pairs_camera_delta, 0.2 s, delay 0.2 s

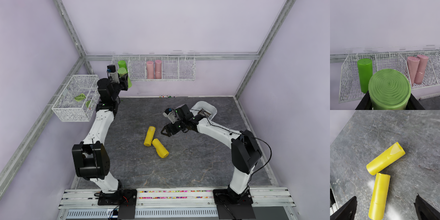R 8 120 868, -69 31 66, 60 -28 75, 75. L -235 -197 789, 19 -80 57, 98 13 -15, 41. Camera 896, 0 -63 -78

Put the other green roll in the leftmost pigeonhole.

R: position x=-16 y=+33 z=+7 rotation rx=-10.9 ry=+10.0 rz=-8.7 grip=+1 | L: position x=-54 y=-26 z=+3 rotation rx=-1.5 ry=-8.5 rz=-7.9 grip=-41
